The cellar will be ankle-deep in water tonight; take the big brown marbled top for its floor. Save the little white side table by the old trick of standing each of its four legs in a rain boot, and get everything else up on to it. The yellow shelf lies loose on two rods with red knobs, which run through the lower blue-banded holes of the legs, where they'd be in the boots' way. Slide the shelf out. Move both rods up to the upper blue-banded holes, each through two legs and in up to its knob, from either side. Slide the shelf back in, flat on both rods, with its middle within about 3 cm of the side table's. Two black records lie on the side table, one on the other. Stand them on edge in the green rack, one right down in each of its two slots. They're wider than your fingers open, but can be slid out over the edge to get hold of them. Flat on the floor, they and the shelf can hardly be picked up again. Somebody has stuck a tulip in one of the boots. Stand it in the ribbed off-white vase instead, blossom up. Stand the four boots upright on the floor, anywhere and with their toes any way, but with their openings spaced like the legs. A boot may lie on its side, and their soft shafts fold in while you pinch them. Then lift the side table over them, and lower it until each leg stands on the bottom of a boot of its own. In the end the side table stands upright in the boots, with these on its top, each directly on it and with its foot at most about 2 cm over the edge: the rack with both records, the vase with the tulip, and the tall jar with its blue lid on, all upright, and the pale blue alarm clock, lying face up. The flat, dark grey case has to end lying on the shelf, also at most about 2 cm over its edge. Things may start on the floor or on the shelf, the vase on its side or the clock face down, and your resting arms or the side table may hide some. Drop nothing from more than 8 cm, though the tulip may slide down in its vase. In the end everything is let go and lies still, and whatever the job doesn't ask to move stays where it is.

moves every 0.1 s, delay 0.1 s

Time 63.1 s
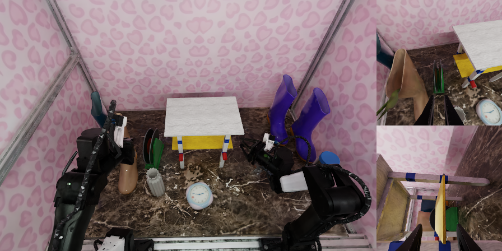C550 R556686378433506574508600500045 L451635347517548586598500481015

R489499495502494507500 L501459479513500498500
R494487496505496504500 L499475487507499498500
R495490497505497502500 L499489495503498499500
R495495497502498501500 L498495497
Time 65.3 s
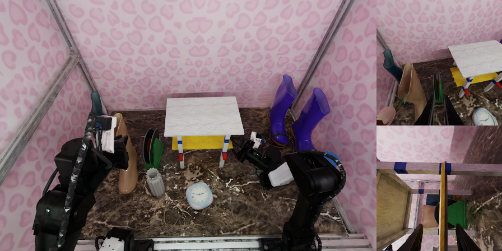C550 R545687382426498567500600502044 L451622340518534592598500481015

R494503512
R498504508498502500500
R503506506498502500466
R503506506498502500466
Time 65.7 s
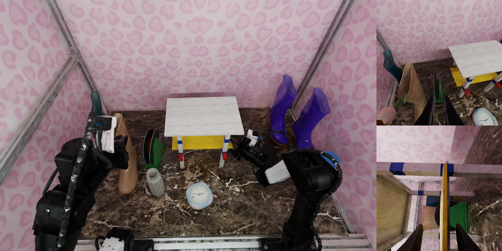C550 R542687384425498567500600502036 L451622340518534592598500481015

R503503505499502500482
R503501505
R503500505
R503501504
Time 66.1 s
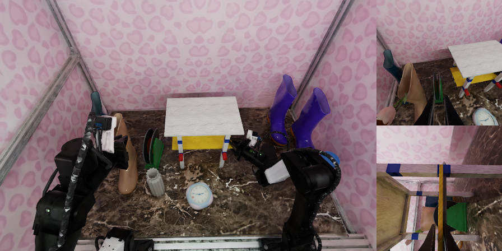C550 R542687385426499567500600501011 L451622340518534592598500481015

R502502502499501500489
R501502501499501500489
R500501500499500500495
R501500500500501500495
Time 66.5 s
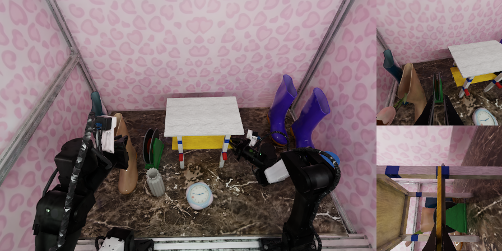C550 R542688385426499568500600500005 L451622340518534592598500481015

R501500500500501500495
hold
hold
hold
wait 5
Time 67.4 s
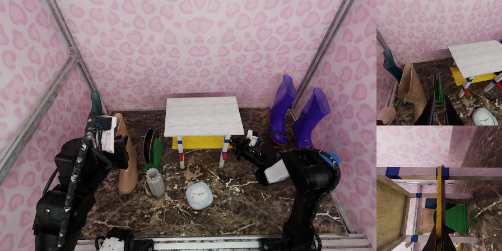C550 R542688385427499568499600500005 L451622340518534592598500481015

hold
R503497498499498499495
R505494497498497499495
R513490496498496499495
R523487495499496499495
R529485495500496499495
R530483495501496500495
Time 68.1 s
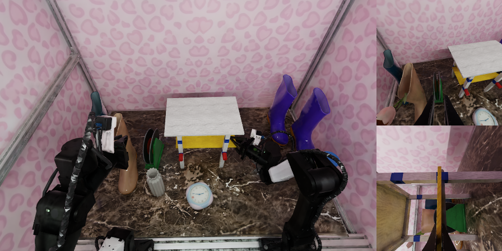C550 R548687386427502568500600497005 L451622340518534592598500481015

R529478495501496500495
R528474495502496500495
R527469495502496500495
R525465495503495500495
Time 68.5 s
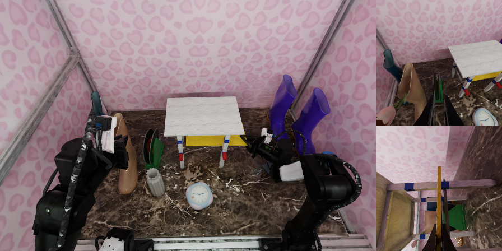C550 R559684386428504569500600494005 L451622340518534592598500481015

R523462496503494500495
R523459497504494500495
R522459496505494500495
R523460496505494500495
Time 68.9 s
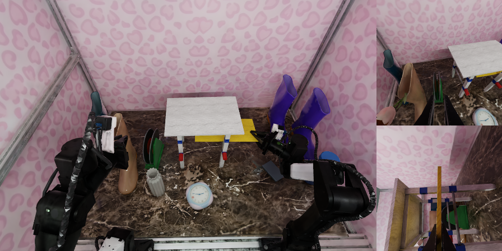C550 R569676386428504569499600494005 L451622340518534592598500481015

R525462495504494499495
R527462495504494499495
R532466495505494499495
R535470495506494498495
